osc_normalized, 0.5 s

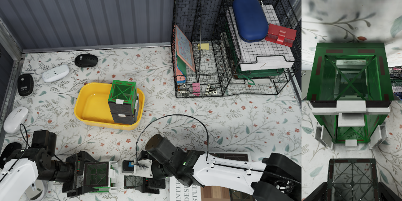R 184 53 37, 2 67 -74, 100 -1 2, 74. L 183 186 62, 0 -71 -70, 100 0 0, 77. Camera -5 11 864, 49 -1 -87, -5 -100 -1

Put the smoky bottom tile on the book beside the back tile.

[-0.104, -0.356, 0.178, 0.005, 0.013, -0.014, -0.42, 0.000, 0.000, 0.000, 0.000, 0.000, 0.000, 0.20]
